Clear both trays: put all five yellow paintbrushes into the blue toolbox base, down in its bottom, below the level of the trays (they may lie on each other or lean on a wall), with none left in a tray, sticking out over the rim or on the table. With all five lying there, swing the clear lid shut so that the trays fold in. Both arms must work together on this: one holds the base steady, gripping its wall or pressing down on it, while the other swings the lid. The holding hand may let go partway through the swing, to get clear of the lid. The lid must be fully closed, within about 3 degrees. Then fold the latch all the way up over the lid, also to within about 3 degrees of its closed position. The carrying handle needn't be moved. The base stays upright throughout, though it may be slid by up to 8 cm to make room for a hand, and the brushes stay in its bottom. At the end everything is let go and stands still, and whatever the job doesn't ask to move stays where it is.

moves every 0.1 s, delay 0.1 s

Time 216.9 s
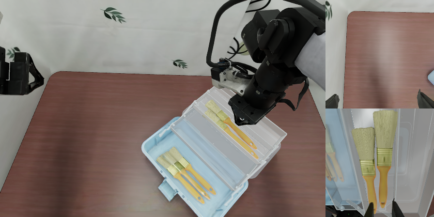C561 R547607299500600497577502563020 L433574301501589546600499499092

R502505496
R502505496
R502505496
R502502496
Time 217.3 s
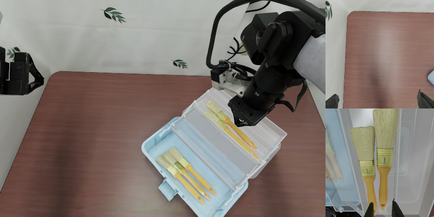C561 R547608298500600496577502563020 L433574301501589546600499499092

R501500498
R501498499
hold
hold
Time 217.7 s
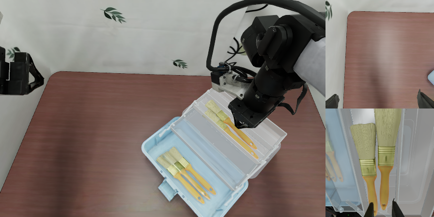C561 R547608298500600497577502563019 L433574301501589546600499499092

hold
hold
R502507499502500500500
R505514498
R504518496
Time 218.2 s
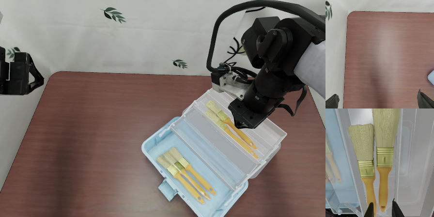C561 R548610298500600500577500563019 L433574301501589546600499499092

R502519497
R500517498
R500515498
R500512499499501500500
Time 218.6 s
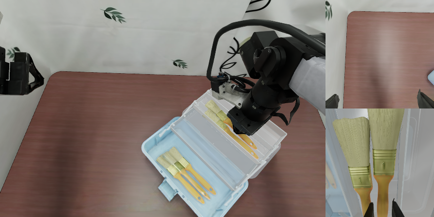C561 R548616297501600499577500563019 L433574301501589546600499499092

R500509499
R500506500
R500505500
R500504500498500500481
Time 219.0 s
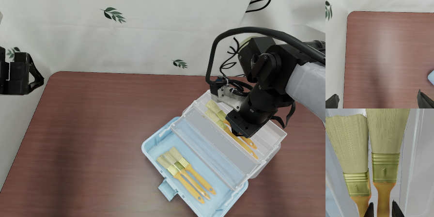C561 R548618297501600499577500563019 L433574301501589546600499499092

R500504500498500500481
R499504499498500500486
R499503499498500500486
R499504499498501500486
R499496501499501500490
R499488503500500501490
R498479505
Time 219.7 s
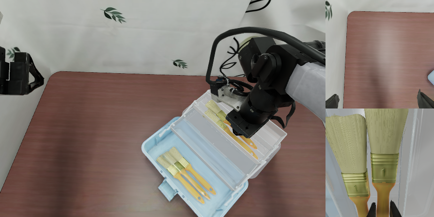C561 R549618297501600499577500563015 L433574301501589546600499499092

R498472506503500501490
R498470506502500500490
R499470503500500500490
R498477505
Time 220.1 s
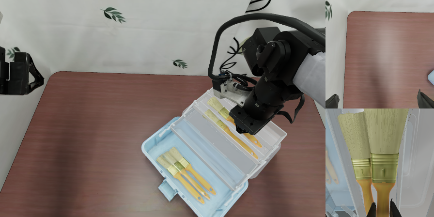C561 R549611296501600498578501563015 L433574301501589546600499499092

R498487507
R498495505
R498496504
R498496504
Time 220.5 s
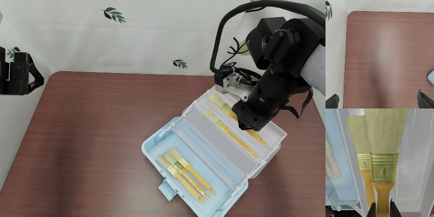C561 R549608297501600498577500563015 L433574301501589546600499499092

R498496504
R498497504
R499498502
hold
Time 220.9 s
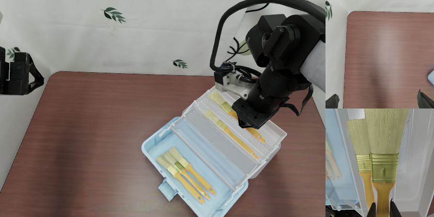C561 R549607298501600499577500563015 L433574301501589546600499499092

hold
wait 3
R490503489503499496490
R481507478505498493490
R483508475505499493490
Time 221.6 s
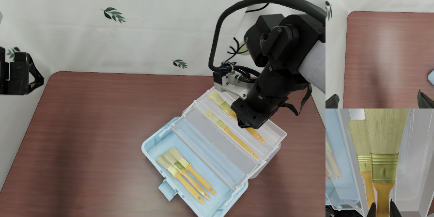C561 R545608295504600499576498565015 L433574301501589546600499499092

R483505474507501493490
R482506473509501492490
R477507468509501491490
R478507468510501492490
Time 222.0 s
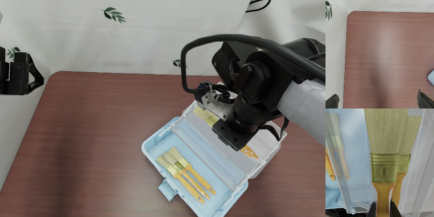C561 R538609288510599505572490569015 L433574301501589546600499499092

R478507470510503492490
R480508471510503492490
R481511471510503490490
R483513470510503489490
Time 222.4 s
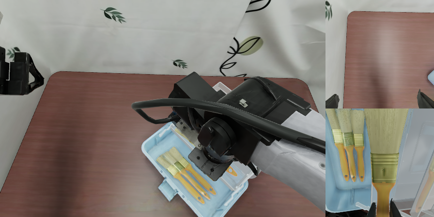C561 R526611276518597515565477572015 L433574301501589546600499499092

R484514470510503488490
R491526481510505491490
R500539491508506493490
R505541498507506495490
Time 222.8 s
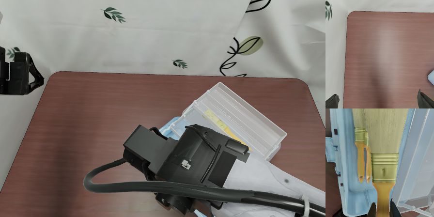C561 R519616268525594522561467572015 L433574301501589546600499499092

R512540503505504496490
R517541507503502496490
R523542510501501496490
R522530507500500495490
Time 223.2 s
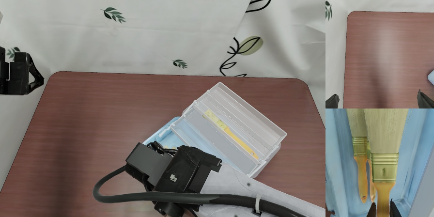C561 R520631270525593525565464567015 L433574301501589546600499499092

R520524504500499495490
R515522503501499496490
R515519502500500496514
R515514500500500495509
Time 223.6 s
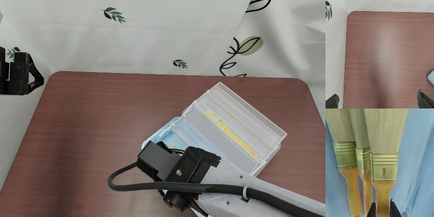C561 R523636272526593525564464568015 L433574301501589546600499499092

R512509500500500497507
R511508500501500497500
R504497499502500499500
R497486498503500501500
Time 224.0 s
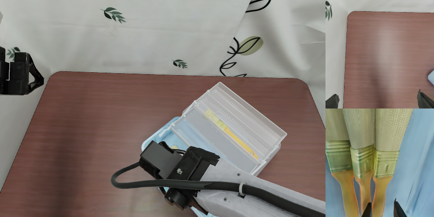C561 R523638272527593525563463568024 L433574301501589546600499499092

R491471495503500502500
R485458493504501504500
R481447490504502506500
R480442486503503507500
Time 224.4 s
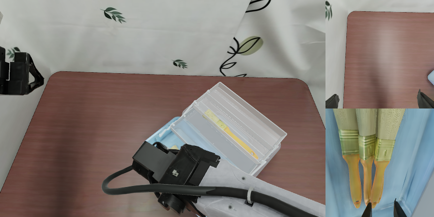C561 R522627269529592524561462570024 L433574301501589546600499499092

R487440491502503508500
R494442498500504509500
R508458512497504512500
R517474522494504515500
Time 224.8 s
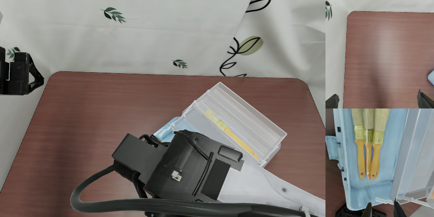C561 R519608268524594523566467568024 L433574301501589546600499499092

R523485522492501513500
R523491520489497512500
R524495520487496512500
R527497522487496512500
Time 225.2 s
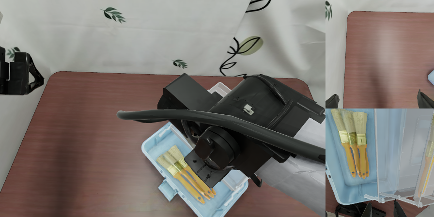C561 R530604277514598512574481564024 L433574301501589546600499499092

R515499513490494509500
R514499513490493509500
R517496517490495511500
R524495524490497513500
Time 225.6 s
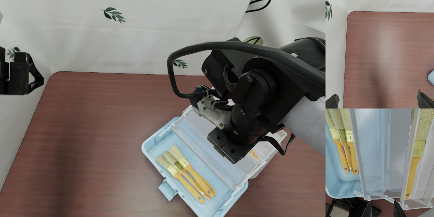C561 R538603284507600501576494565024 L433574301501589546600499499092

R515497516493496511500
R511500514494495511500
R509501512494496511500
R511502514494498510500
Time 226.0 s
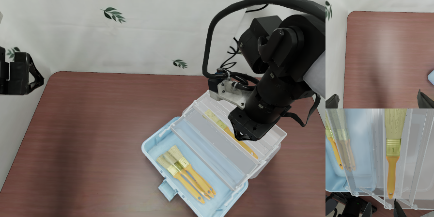C561 R545602290498600493576506565024 L433574301501589546600499499092

R509503511495498509500
R505501509497498508500
R501504504499498506500
R498506501500498505500
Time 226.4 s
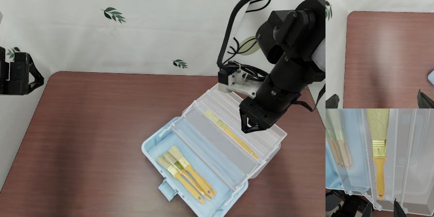C561 R549603294492599488575514565024 L433574301501589546600499499092

R498509500500499504500
R499512498
R499514496
R499515495499500502500
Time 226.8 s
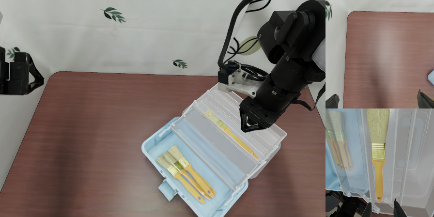C561 R549605294491599488574514566024 L433574301501589546600499499092

R499512495
R499508495
R499504495
R499504496
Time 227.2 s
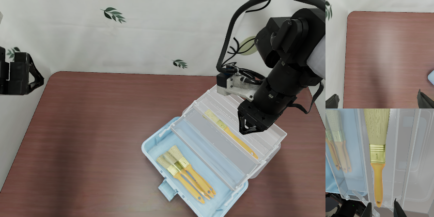C561 R549607294491599488574515566024 L433574301501589546600499499092

R499504496
R499504496
R499502496
R499500498
R499498499
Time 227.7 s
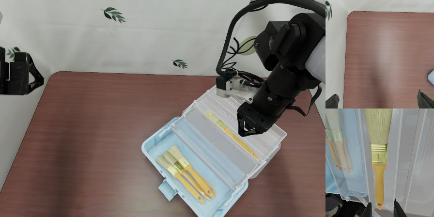C561 R548608293490599487574516566024 L433574301501589546600499499092

hold
hold
hold
hold
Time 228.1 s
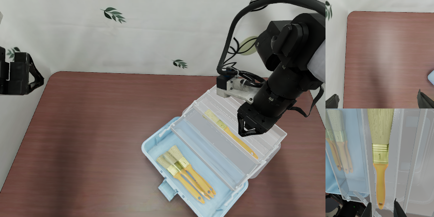C561 R548608293489599488574516566024 L433574301501589546600499499092

R496509498
R492518496
R492520495
R493518495
R494514497
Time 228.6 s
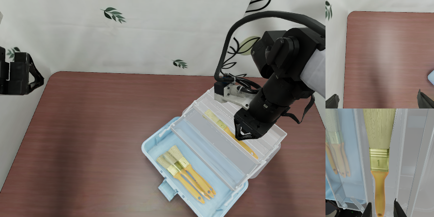C561 R548614292489599488574516566024 L433574301501589546600499499092

R494511497
R494508497
R494506498
R495506497
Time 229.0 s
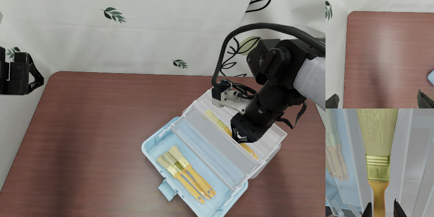C561 R547617292489599488574516565024 L433574301501589546600499499092

R494506497
R494505497
R494505496
R495503496497500500477
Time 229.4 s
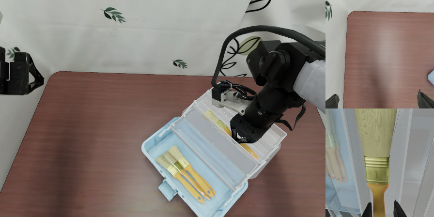C561 R547618292489599490574515565024 L433574301501589546600499499092

R495501497497500500477
R497496500498500500487
R498491504500500500487
R500484505500500499487
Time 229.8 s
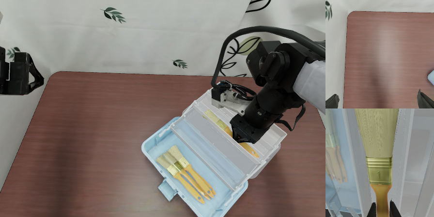C561 R547618292489599489574515565014 L433574301501589546600499499092

R502479507500499499490
R502473507
R503469507500499500490
R503478507
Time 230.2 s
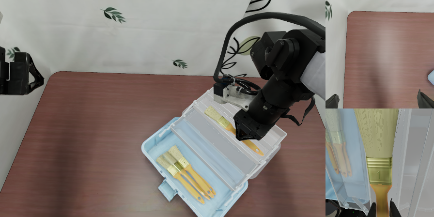C561 R547611291489599488574516566014 L433574301501589546600499499092

R502490508
R500498505
R500499504
R500499504
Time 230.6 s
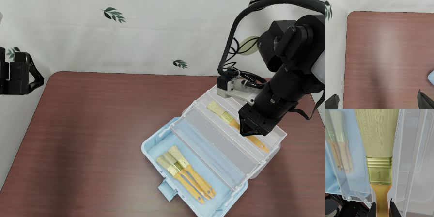C561 R548607292489599490574515566014 L433574301501589546600499499092

R500499505
R500499504
R500499502
hold
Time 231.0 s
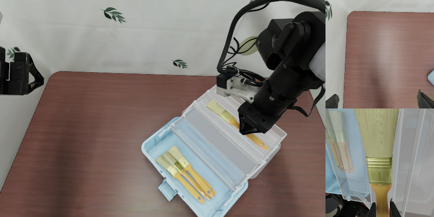C561 R548607293489599489574516566014 L433574301501589546600499499092

hold
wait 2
R489504491
R478506481502500499490
R480507480
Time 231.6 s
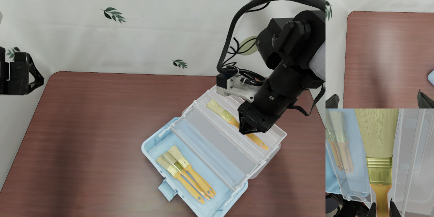C561 R546608292489599488573516567014 L433574301501589546600499499092

R476505475502501498490
R474507473502502498490
R474508473501502498490
R475509472502503497490
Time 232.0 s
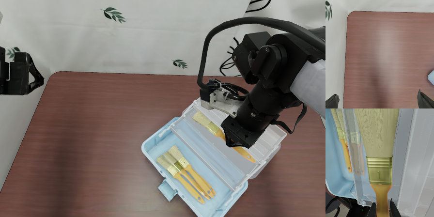C561 R538609285491599489571515569014 L433574301501589546600499499092

R474510472503503496490
R478509473502503496490
R479512475503504497490
R477516475503505497490
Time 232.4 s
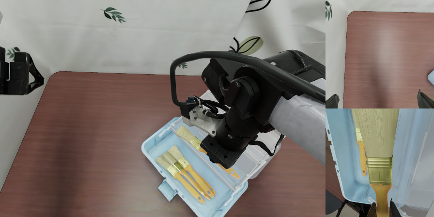C561 R528611277492599490570512570014 L433574301501589546600499499092

R480516475502504497490
R486525479501505497490
R491535484501505497490
R495538485500505496490
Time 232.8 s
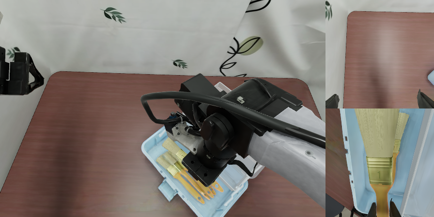C561 R520618271493599492570510570014 L433574301501589546600499499092

R500541487499504496490
R502544489499503496490
R504544489498502496490
R505537489498501496490
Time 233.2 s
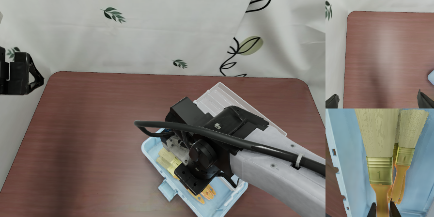C561 R518629269493599493572510569014 L433574301501589546600499499092

R505530491499501496490
R505521492499501497514
R505515492500501497512
R505511493500501497509
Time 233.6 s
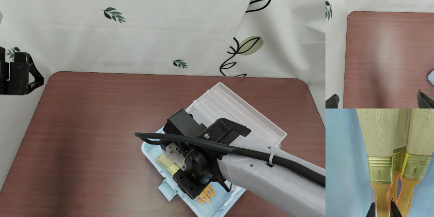C561 R518637268494599491572510568026 L433574301501589546600499499092

R505510494
R504498499502501499500
R503487503504501500500
R504472505504500500500
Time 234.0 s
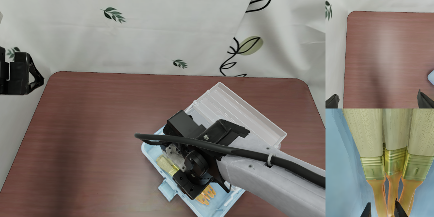C561 R518637267495599491572510568025 L433574301501589546600499499092

R503459508505500501500
R500466510506500502500
R502466510506500502500 L507506495497497498495
R505463506504500500500 L515513490494495497495
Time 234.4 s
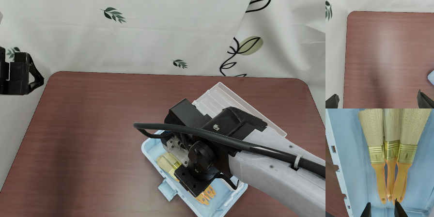C561 R518626268494599491572510568025 L434574301501589546600499499090

R505456507505500501500 L520518486491493495500
R507455514505501504500 L524521484489489494493
R511458517503502505500 L526522484489487493493
R511465516502501506500 L523520486490486493500
